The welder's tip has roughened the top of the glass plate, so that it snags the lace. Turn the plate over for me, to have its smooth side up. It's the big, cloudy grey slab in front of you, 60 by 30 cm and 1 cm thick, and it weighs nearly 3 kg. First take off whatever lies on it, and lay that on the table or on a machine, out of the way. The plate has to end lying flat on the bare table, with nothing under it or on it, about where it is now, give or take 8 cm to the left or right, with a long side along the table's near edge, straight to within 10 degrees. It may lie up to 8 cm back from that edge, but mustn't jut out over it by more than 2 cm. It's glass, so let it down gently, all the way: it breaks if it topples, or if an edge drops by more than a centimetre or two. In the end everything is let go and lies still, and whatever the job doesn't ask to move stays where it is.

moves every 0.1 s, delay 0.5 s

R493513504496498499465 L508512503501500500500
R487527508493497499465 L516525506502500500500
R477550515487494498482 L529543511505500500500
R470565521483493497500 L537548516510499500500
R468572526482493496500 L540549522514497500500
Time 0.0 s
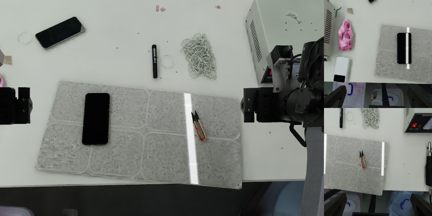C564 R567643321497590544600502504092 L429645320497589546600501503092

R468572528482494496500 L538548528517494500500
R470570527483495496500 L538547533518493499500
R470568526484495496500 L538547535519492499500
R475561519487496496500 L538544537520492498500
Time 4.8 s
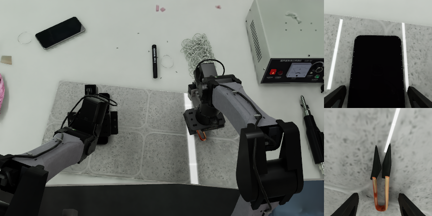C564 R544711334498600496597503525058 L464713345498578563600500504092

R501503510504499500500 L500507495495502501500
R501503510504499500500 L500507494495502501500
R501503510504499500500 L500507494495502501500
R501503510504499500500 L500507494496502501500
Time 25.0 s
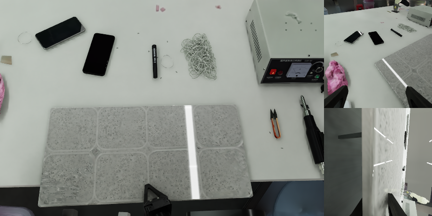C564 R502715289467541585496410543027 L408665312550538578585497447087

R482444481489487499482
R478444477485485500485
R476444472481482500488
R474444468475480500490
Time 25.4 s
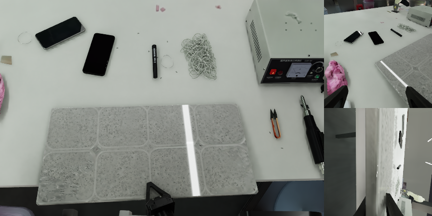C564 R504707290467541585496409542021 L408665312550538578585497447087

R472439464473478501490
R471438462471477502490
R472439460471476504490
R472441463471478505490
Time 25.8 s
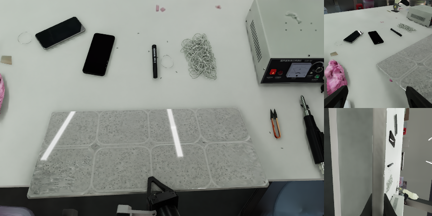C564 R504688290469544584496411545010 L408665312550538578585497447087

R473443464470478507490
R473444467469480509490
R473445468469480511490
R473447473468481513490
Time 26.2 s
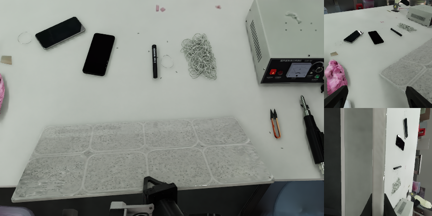C564 R501674287467563570493424565010 L408665312550538578585497447087

R473448475468481515490
R472452484467481516490
R472455491466481518490
R472460496467481520490
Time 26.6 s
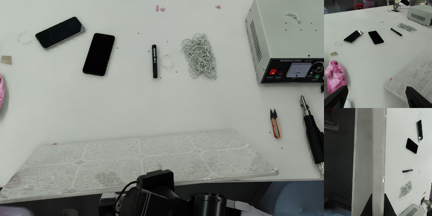C564 R498662286467579552491443581010 L408665312550538578585497447087

R472466497467482522490
R472471483473482522490
R473478480474483521491
R473482480474485520491
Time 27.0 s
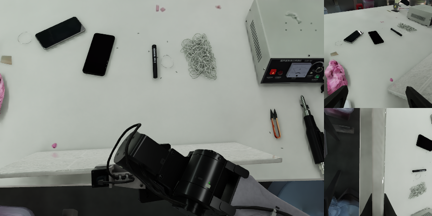C564 R497655293470590533494464593010 L408665312550538578585497447087

R473483480474485520491
R473488479475486519491
R473492476477487518491
R473494476478487517491
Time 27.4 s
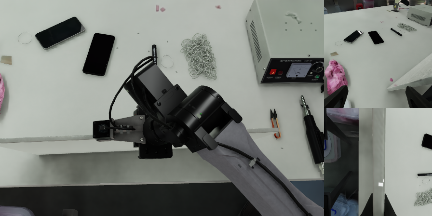C564 R496651306467593517495480598010 L408665312550538578585497447087

R473496475479487516491
R473497475480488516491
R473499475480488515491
R473500475480488514491
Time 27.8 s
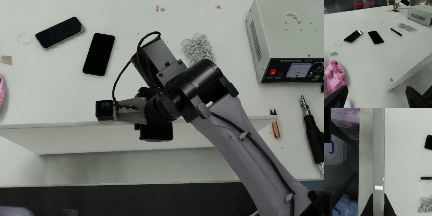C564 R496650312464593508495489599009 L408665312550538578585497447087

R473502476480488514491
R473503477480488514491
R473503475481489513491
R473503473482489513491
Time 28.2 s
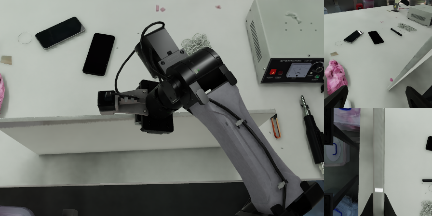C564 R496650315461592504495493600010 L408665312550538578585497447087

R473503472483489512491
R473503472483489512491
R473503471483489512491
R473503471483489512491
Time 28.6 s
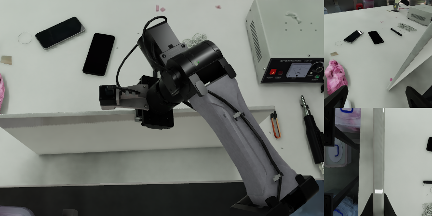C564 R496650317460592501495496600010 L408665312550538578585497447087

R473503471483489512491
R473503471483489512491
R473503471483489512491
R473503471483489512491 L513500502501502499500
R473503471483489512491 L525501503503504499500
R473503471483489512491 L538500506505507498500
R473503472483489512491 L544496510508509498500
R473503471483489512491 L544493513511510497500
R473503471483489512491 L541493514512509496500
R473503471483489512491 L531491514511507496500
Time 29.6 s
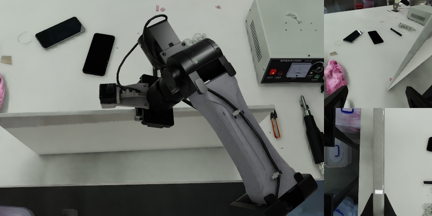C564 R496650317460591501495497600010 L409666312551538577584496447087

R473503471483489512491 L523490512510505497500
R473503471483489512491 L510490510508502497495
R473503471483489512491 L505491507506501498495
R473503471483489512491 L502493505504500498491
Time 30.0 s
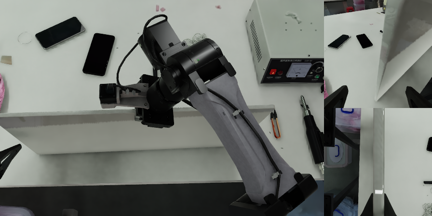C564 R496650317460591501495497600010 L424668313560534573578497437087

R473503471483489512491 L503493504503501498491
R473503471483489512491 L503493504503501498491
R473503471483489512491 L503493504503501498491
R473503471483489512491 L502494503503500498491
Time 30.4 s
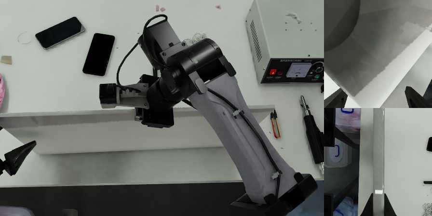C564 R496650317460591501495497600010 L430667315564529571574500433084

R473503471483489512491 L500495502502500499491
R473503471483489512491 L500497501501500499491
R473503471483489512491 L500498501501500500491
R473503471483489512491 L500499500500500500491
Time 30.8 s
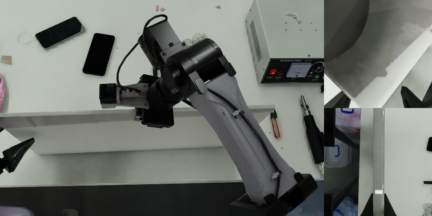C564 R496650317460591501495497600010 L431667316565528571574501433071

R473503471483489512491 L500499500500500500491
R473503471483489512491 L500500500500500501491
R473503471483489512491 L500500500500500501491
R473503472483489512491 L500500500500500501491
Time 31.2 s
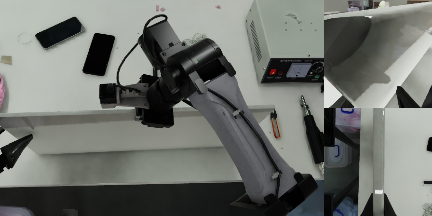C564 R496650317460591501495497600010 L431666316565525572574501433058

R473503471483489512491 L499500500500500501491
R473503471483488512491 L499500500500500500491
R473503471483488512491 L498500500500500500491
R473503471483488512491 L498500500500500500495
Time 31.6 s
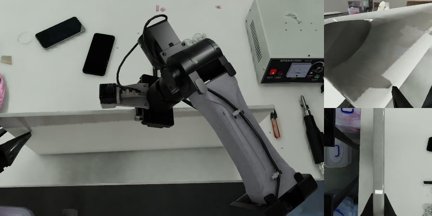C564 R496650317460591501495497600010 L431665316565525572574501433044

R473503470483488512491 L498500500500499500495
R473503470483488512491 L499500500499500500495
R473503470483488512491 L500500500499500500506
R473503470483488512491
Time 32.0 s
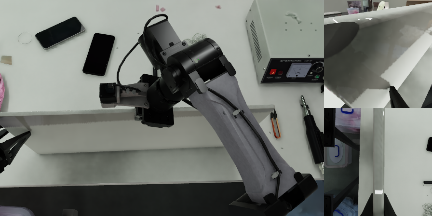C564 R496649317459591501495497600010 L431665316565525571574501432039

R473503470483488512491
R473503470483488512491
R473503470483488512491
R473503470483488512491
R473503470483488512491
R481500478492494506507 L499500500499500500514
R489496485500500500500
R489496486500500500540 L500501500500500499496
R489496485499499501540 L502503499499500499491
R487496480496495504523 L502503499499500498493
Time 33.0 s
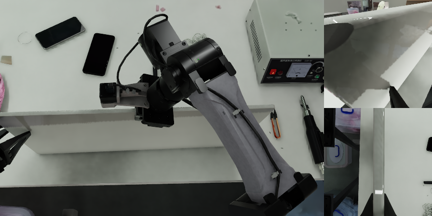C564 R496649317459591501495497600010 L431665316565525571573502432038

R484495474493492507500 L501503499
R482495471492490508500 L501503499
R482495469492489508500 L501503499
R483495470492489508500 L502503499
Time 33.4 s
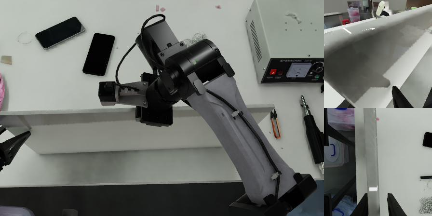C564 R497650320464593507501493600037 L431664317565526572574503432044

R486495473492491508500 L501503499
R502491482496493507538 L501502499
R517488490500494506538
R541484499508495504520
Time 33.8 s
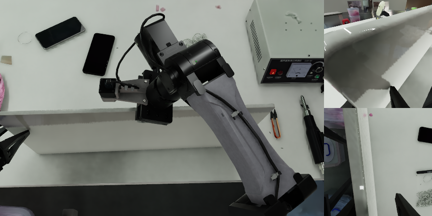C564 R497650321467594511503490599049 L431664317565526571574502432040

R560482506515497503500
R571485506522496502500
R572488505528495501500
R570490509532495502500
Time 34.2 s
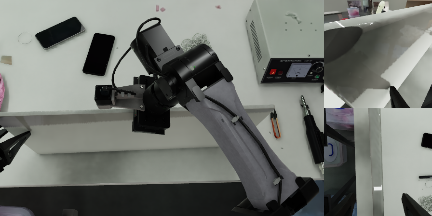C564 R496649317464593508498490600077 L431665316565526571574500432040

R568489515534496503500
R562489518526502513500
R556489519518506523500
R551489518512509533500
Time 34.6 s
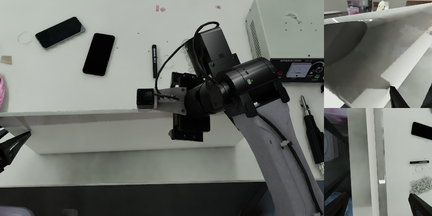C564 R518645317465591522501477597087 L431665316565526571574500432040

R547489516509510538500
R541494514506511542500
R536498510503512545500
R517511507499513546500
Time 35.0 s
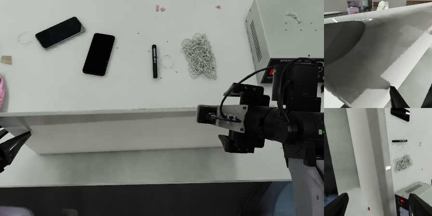C564 R546644316468582548513454588087 L431665316565526571573501432040

R502523506496514547500
R490529506496511544500
R492526510499510540500
R490519512507504533500
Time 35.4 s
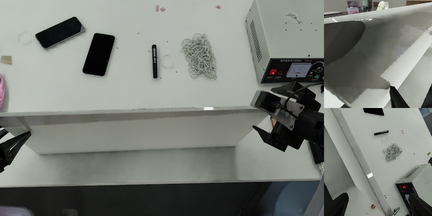C564 R569644320460568561545457578087 L431665316565526571573501432040

R487516513513498528500
R488509513515496523500
R490503512516495518500
R494494511515497513495
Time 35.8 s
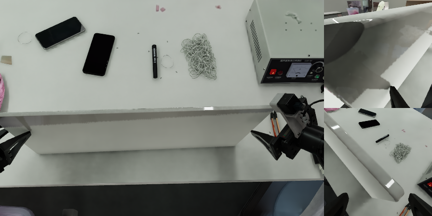C564 R571656319444556561567486573087 L431665316565525571573501432040

R496491509512498510495
R498491507509499508491
R499491506507500508491
R499492506506500509491
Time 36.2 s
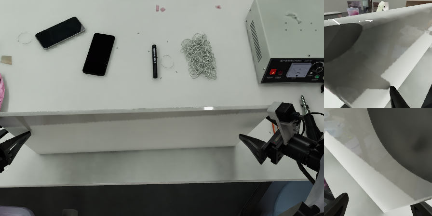C564 R567666320434541562569500573087 L431665316565525571574501432040

R499493506505500509491
R499494505504500508491
R499494503504500506491
R499494502503500504491
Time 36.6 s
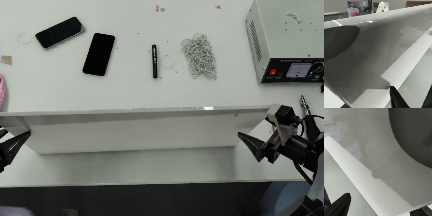C564 R566666321431535563567496574078 L431665316565525571574501432040

R499495501502500502491
R499498500500500502491
R499499500499500501491
R500500499499500500491
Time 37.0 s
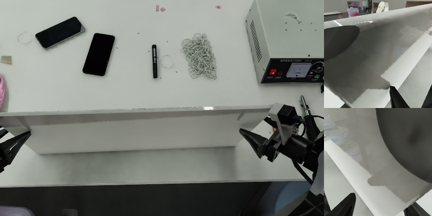C564 R566665322430530564567498574064 L431665316565525571574501432040

R500501499499500500491
R500501499499500500491
R500501499499500500491
R500501499499500500491
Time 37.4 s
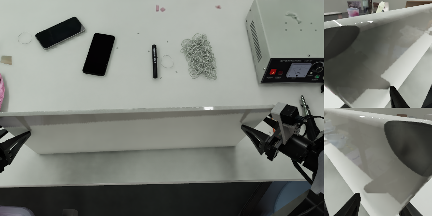C564 R566664323429527565567497574051 L431665316565525571574501432040

R501501500499500500491
R501501500499500500495
R500501500498501500495
R501501500498501500495
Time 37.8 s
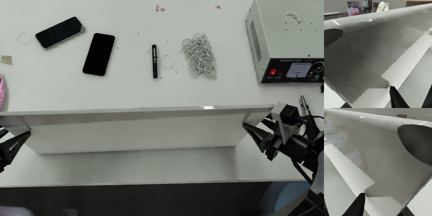C564 R566664322429526565567497574038 L431665316565525571574501432040

R501501500498501500506
hold
hold
R496500503496500502500 L503500504497500499495
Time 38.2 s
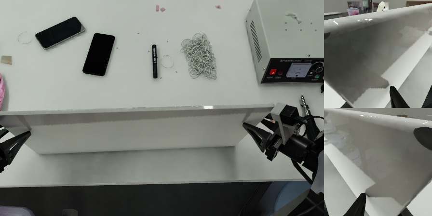C564 R566664322429526565567496575037 L431665316565525571574501432040

R492499506493499504500 L506500508494501497495
R488497511489498507500 L509497514490501493493
R483494514487497509500 L513495518487502491495
R478492518484496512500 L518493523483504488495
R473489521482494516500 L523491526481505484506
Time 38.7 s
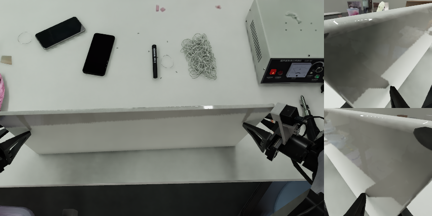C564 R566664323429526565567496575037 L431665317565525571574501432039

R471490525481494518500 L525492530479505482500
R469489527480493520500 L527492532479505480500
R467490528480494520500 L529493533478505479500
R465490528479493521500 L531493533478505478500
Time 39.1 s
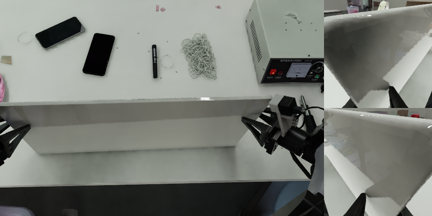C564 R565664327429531563567502574037 L431665321566527570574497432037

R463491527480494521500 L533494532478505478500
R462491526480493521500 L534494531478505478500
R462492519480494522500 L536496526479505478500
R461492514481494522500 L537496521479505478500
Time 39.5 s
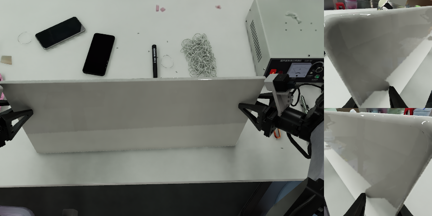C564 R565666337428539558567517572037 L430667331567536565573483434037

R462492508482495521500 L539496515480505479500
R461490506483494520500 L539494514482506481500
R461488507485494519500 L540492513483506481500
R460486507487494519500 L541491514485506482500
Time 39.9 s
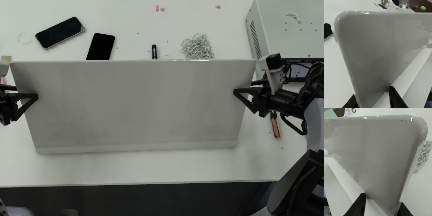C564 R564671349427546551568536564037 L430672343569543558573464441037

R460486505488495520500 L542491512486505481500
R460487504487496520500 L542492510485504481500
R460488502487496520500 L542494508485504482500
R459489501488496520500 L542494507485504482500
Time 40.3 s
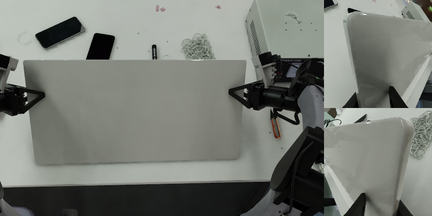C564 R565683353427554542568555548037 L431683349570552549571444457037

R459486500489496519500 L542492506487503483500
R459484500490496519500 L542490505488503484500
R458481503491495518500 L541487506489504484500
R457479505492494518500 L540485508489504485500
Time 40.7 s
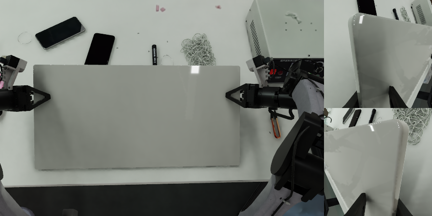C564 R566694354428560534569565532036 L431694351571559539570435471037

R457477505493494517500 L540483508491504485500
R457475504494494517500 L540482506492504486500
R458474502495494516500 L539480505494504487500
R459474501496494516500 L539481504494504487500
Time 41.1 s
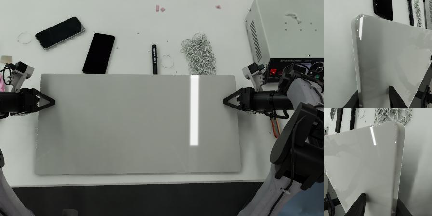C564 R566704353428565526569570518036 L432704351571563530569430485036

R462474501497494514500 L536482504495504489500
R465475501499495512500 L533483504496504491500
R469479501499495510500 L528487504497504493500
R473482500499495508500 L525490504498504495500
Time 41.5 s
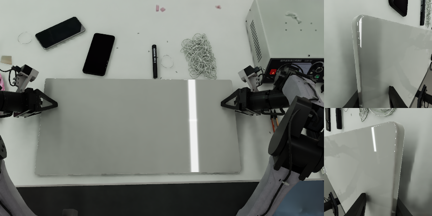C564 R566710354429568518570571509036 L432710352571566523569428493036

R475485500499495507500 L522493504498504496500
R477486500499495505500 L520495504498504498500
R480488501499495504500 L518497504498503499500
R482490501499495503500 L516499504498503500500
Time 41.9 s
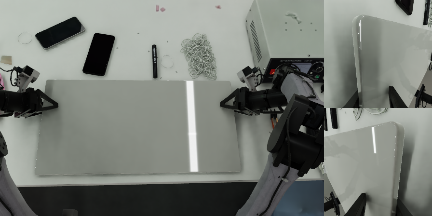C564 R566712355429568516570571507036 L432712352571567521569428496036

R484492501499495502500 L514501504498503501500
R486494501499495501500 L511503504498503502500
R487495501500495501500 L511503504498503502500
R487495501500495501500 L511503504498503502500
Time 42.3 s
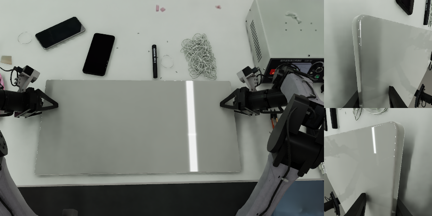C564 R566712355429568516570571507036 L432712352571567520569428496036

R486495501500495501500 L511503504498503502500
R486495501500495501500 L511503504498503502500
R486494501500495501500 L511503504498503502500
R486494501500495501500 L511503504498503502500
R486495501500495501500 L511503504498503502500
R486495501500495501500 L511503504498503502500
R487495501500495501500 L511503504498503502500
R493497500500498500514 L506502501499502501514
R500500500500500500500 L501501498499500500500
R505501500500499498500 L496502498499501502500
R511504500501498495494 L490506499499501506494
R512504500501498494495 L489506499499501507495
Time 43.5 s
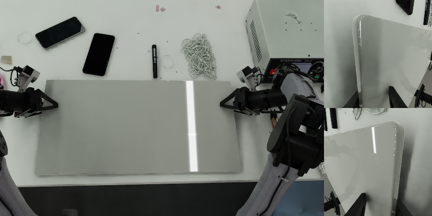C564 R566712355429568516570571507036 L432712352571567520569428496036

R513503500501498494500 L489505499499501506500
R512502500501498495500 L489503499499501506500
R513502500501498494500 L488503499499501506500
R515502500501498494500 L486503499499501507500
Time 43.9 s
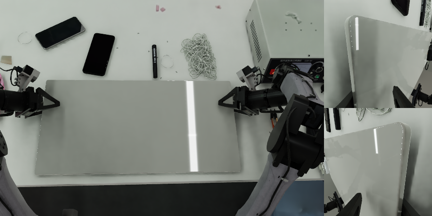C564 R565711355427567516568573505048 L433710352573565520567426497048

R515501500501498494500 L485503499499501507500
R516501500501498494500 L484503500499501507500
R516501500501498495500 L483503500500501507500
R515502499501498495500 L484503501501502507500
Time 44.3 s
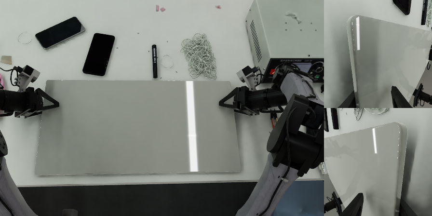C564 R566711355428568516569572505044 L432711352573566520568427496044

R513502499502498496500 L484503502501502508500
R511501499502497498500 L485503502502502507500
R511501499502497498500 L486503503502502506500
R511501499502496498500 L486503503502502504500
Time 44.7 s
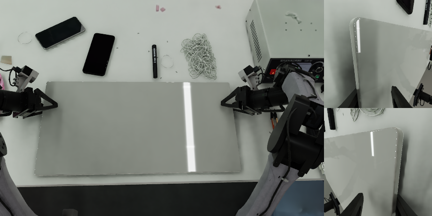C564 R568712355431570516572569505044 L431711351571567519569428498044

R510502498501496498500 L487503503502503504500
R511504498501496499500 L487504503502502504500
R512505497501496499500 L487504502501502504500
R514501495501496499500 L486499501501502504500
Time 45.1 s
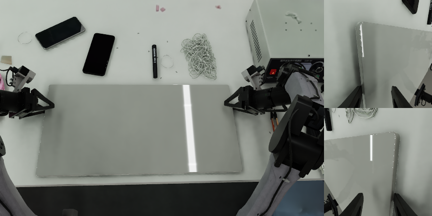C564 R571711355433572517573568504044 L428711351569570519571430499045

R515496495501496498500 L484494502501502504500
R514482492501495498500 L485482498502502504500
R511473488501495498500 L487473494501502504500
R508458482503496494500 L491459487502501508500
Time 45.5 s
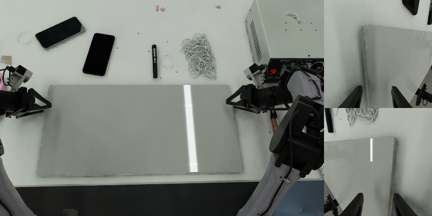C564 R572710356433572517574568504044 L426711351569570519571430498045

R506444477505497489500 L493442484505500513500
R504425474510499481500 L496424481510498522500
R502417471512501475500 L498414478513496527500
R501428472510503475500 L498424479511495527500
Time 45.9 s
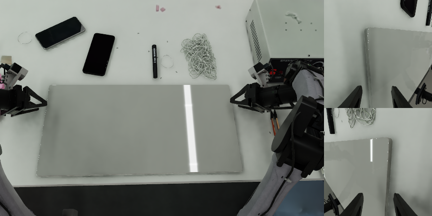C564 R575708356433572518573568503044 L423708351569570519572430498045

R501444476507503477500 L497440484509494525500
R501467482503502482500 L497464488504495520500
R502482485500502486500 L496478491501495515500
R504493489499501490500 L494488495500496511500
